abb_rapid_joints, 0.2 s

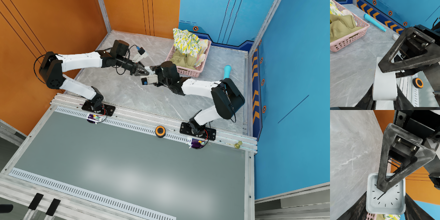R joints 59 66 32 14 4 -77, 201 13 186, 53 78 -33, 35 15 92, 57. L joints -35 62 40 -14 39 -1, 194 40 183, 15 -87 -47, -85 -35 39, 27. Camera -461 -240 888, 52 14 -84, 26 -97 0
T_ROB_R: MoveAbsJ [59.1,65.5,32.4,13.8,3.7,-77.0], vmax, fine, tool0;
T_ROB_R: g_MoveTo 57.3;
T_ROB_L: MoveAbsJ [-35.3,62.3,39.5,-13.7,38.9,-1.0], vmax, fine, tool0;
T_ROB_L: g_MoveTo 26.9;

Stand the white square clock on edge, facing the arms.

T_ROB_R: MoveAbsJ [62.0,69.0,23.8,40.9,12.7,-85.1], vmax, fine, tool0;
T_ROB_R: g_MoveTo 17.0;
T_ROB_L: MoveAbsJ [-38.5,59.4,41.8,-18.0,29.9,9.5], vmax, fine, tool0;
T_ROB_L: g_MoveTo 0.0;
